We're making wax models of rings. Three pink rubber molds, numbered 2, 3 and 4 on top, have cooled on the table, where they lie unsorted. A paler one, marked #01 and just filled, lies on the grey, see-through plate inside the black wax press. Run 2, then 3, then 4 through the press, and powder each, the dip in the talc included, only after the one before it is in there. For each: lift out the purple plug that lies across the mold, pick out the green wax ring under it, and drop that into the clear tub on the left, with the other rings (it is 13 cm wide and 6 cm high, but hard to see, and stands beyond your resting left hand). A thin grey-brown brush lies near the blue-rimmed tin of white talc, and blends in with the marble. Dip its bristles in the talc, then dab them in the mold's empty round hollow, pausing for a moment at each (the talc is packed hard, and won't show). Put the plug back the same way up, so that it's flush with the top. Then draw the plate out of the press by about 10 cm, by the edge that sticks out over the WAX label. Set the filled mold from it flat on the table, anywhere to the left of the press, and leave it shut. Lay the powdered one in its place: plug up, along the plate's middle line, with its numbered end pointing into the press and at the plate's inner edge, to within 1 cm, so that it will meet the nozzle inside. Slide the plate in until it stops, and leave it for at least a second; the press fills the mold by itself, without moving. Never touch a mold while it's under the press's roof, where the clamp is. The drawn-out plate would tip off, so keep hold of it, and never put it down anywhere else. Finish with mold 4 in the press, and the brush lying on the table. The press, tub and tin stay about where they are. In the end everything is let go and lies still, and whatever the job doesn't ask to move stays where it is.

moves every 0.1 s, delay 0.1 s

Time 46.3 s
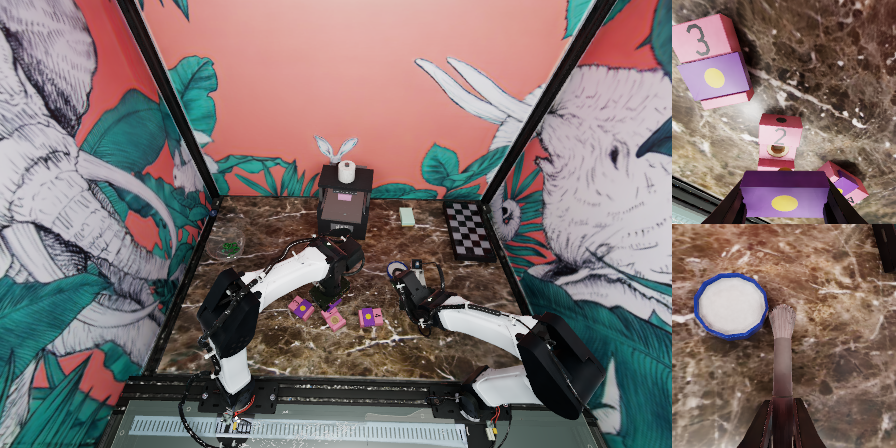C551 R568707349523574564597488479013 L502699331501600500577499564054

R506513519513516514490 L506535489497508503490
R501509517512510509490 L499530497497503503490
R499506516511507506490 L498523499497502503490
R499498515510506504490 L499512502499500501490
R501496510507505502490 L498505503
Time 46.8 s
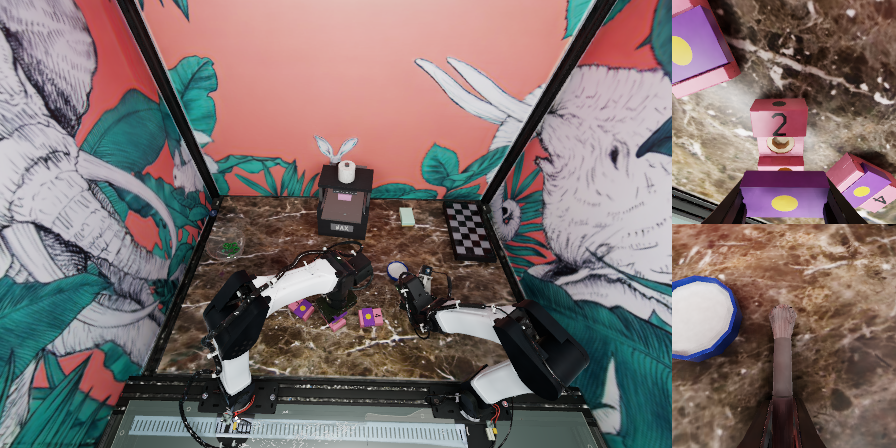C551 R569715351522572565595499469013 L504704328500600500581500559054

R505497505503504500490 L497506502
R508499502501504498490 L497506501
R508499502501504498490 L497506501
R507499502501504498490 L497506501
R507499502501504498490 L497506501
R507499502501504498490 L496506501
R507499502501504498490 L497506501
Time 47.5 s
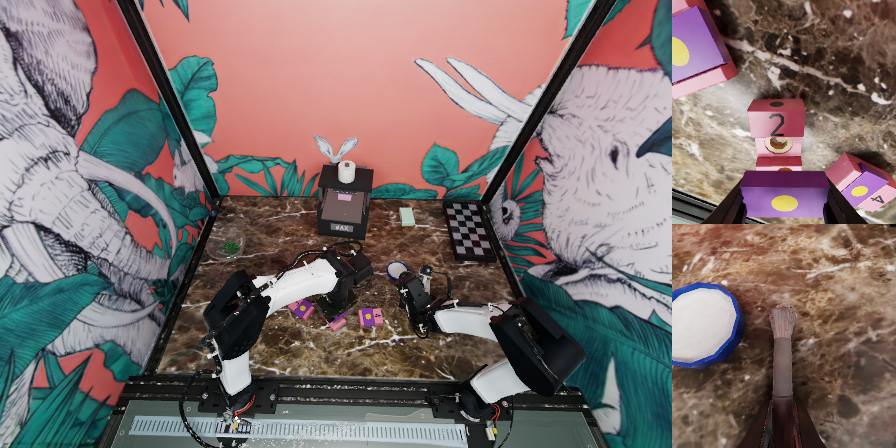C551 R569715352522571567595501468013 L504704328500600500581500559054

R507499502501504498490 L497506500
R507499502501503498490 L498505500
R506499501501503498490 L498505499
R504498501 L498506500
R503498500 L498506500
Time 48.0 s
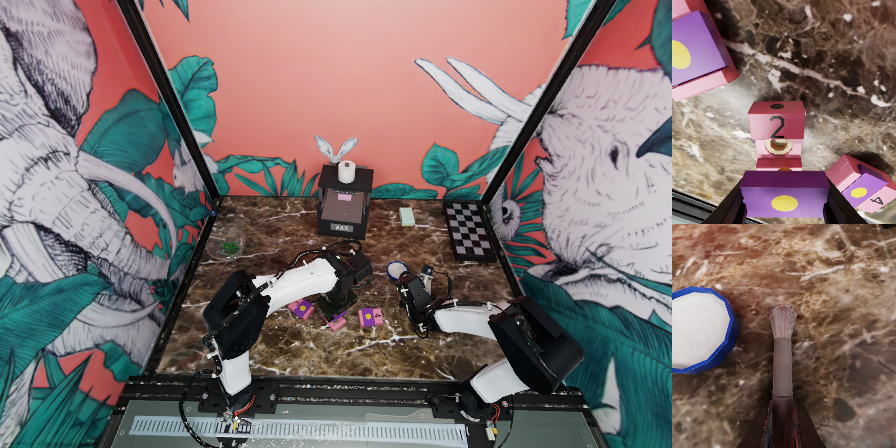C551 R570716352524571567594500466013 L503704329500600500580500559054

R502498500 L498505499
R502498500 L498506499
R502498500 L498506499
R502498500 L498506499
R502498500 L498506499
R502498500 L498505499
R501498501 L498505499
R500498501 L498504500
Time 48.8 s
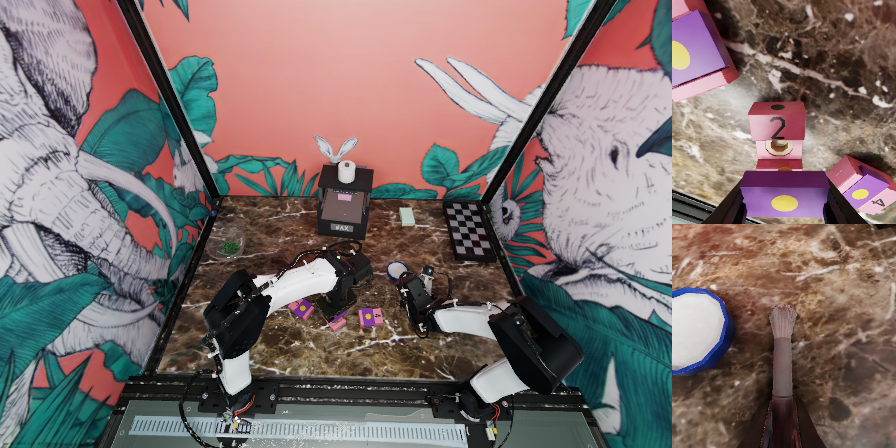C551 R571716352525571566594499465013 L503705329500600500581500559054

R499498501 L499503500
R499498502 L499503500
R499498502 L499503499
R499498502 L499502499
R499498502 L499502499
R499498502 L499502499
R499498502 L499502499
R499498502 L499502499
R498498502 L499502499
R499498502 L499502499
R499498502
R499498502
R499498502
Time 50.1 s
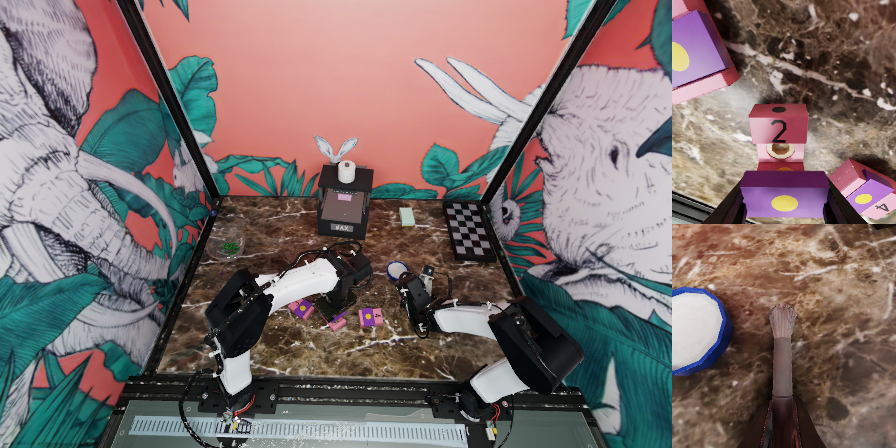C551 R571716352526571566594499465013 L503705329499600499581501559054

R499498502
R499499501 L498504499500499500490
R500500500 L497508497
L497510497
L499510499
L502508502502499498490
L503509503502499498490
L503509502
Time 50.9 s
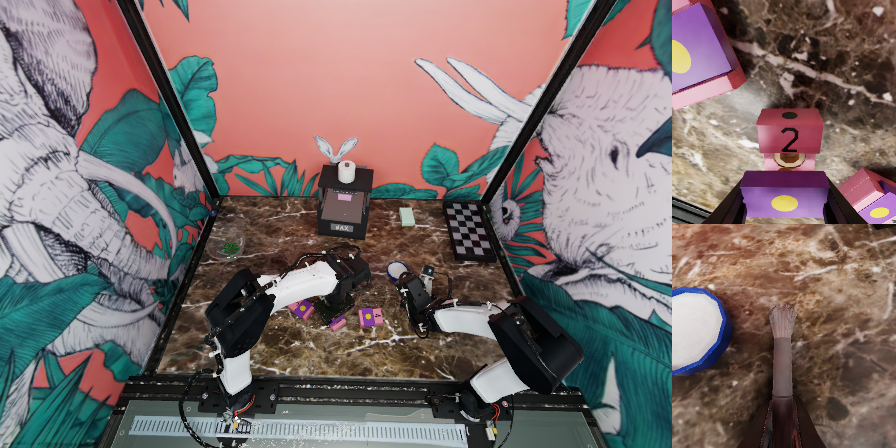C551 R571716352526571566594499465013 L501709327498600498581503559054

L503508503
L502506502
L502505502
L501503501
L501503501
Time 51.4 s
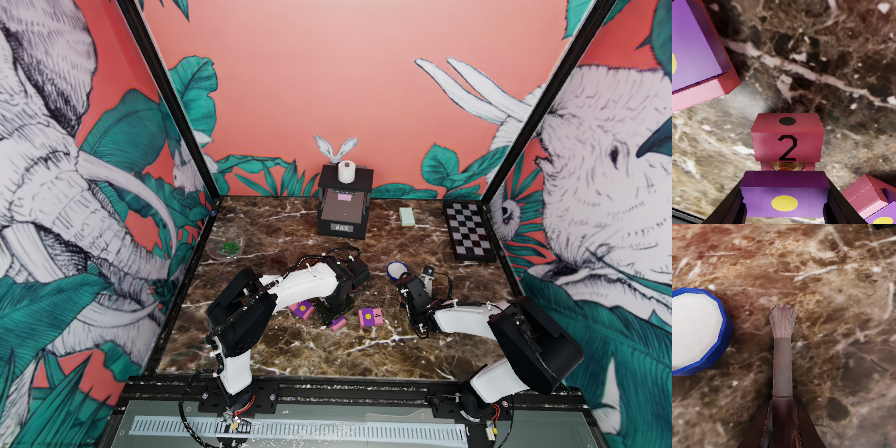C551 R571716352526570566594499465013 L502710328498600498581502559054

L501502501
L501502501
L501502501
L501502501
L501502501
L501502501
L501502501
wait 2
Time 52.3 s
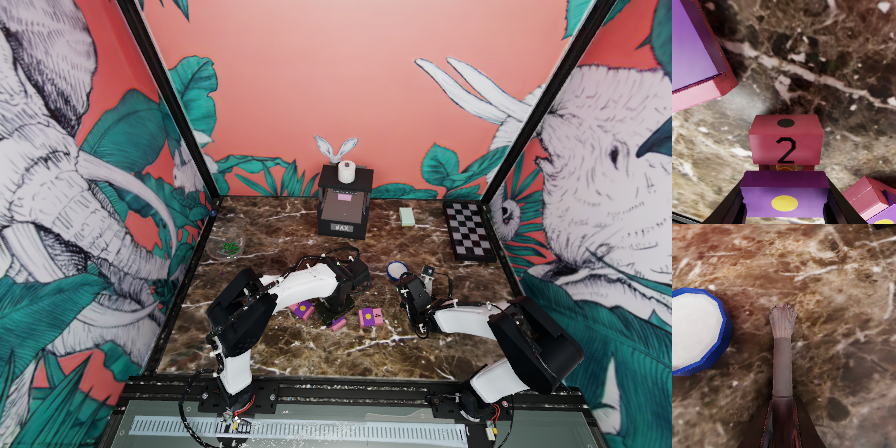C551 R571716352526570566594500465013 L502711328499600499581502559054

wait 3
L500502500
L500504500500498500490
L500506500
L500507500
L500507501
